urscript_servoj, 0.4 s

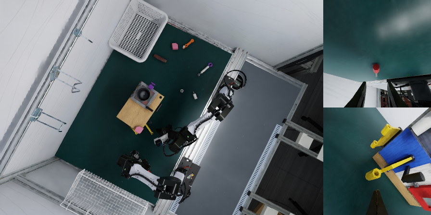R joints 72 120 78 -9 47 3, 267 130 80, 83 19 -52, 49 -69 53, 0. L joints 9 104 68 -76 -15 31, 217 383 58, -39 20 -90, -46 -89 0, 37. Camera 286 43 1378, 2 -4 -100, -89 -46 0
servoj([1.2632, 2.0955, 1.3546, -0.1499, 0.8202, 0.0468]) # right
rq_move(255) # right
servoj([0.1528, 1.8147, 1.1810, -1.3204, -0.2674, 0.5389]) # left
rq_move(154) # left

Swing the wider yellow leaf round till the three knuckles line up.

servoj([1.2456, 2.1432, 1.4293, -0.2098, 0.8747, -0.0100]) # right
rq_move(153) # left
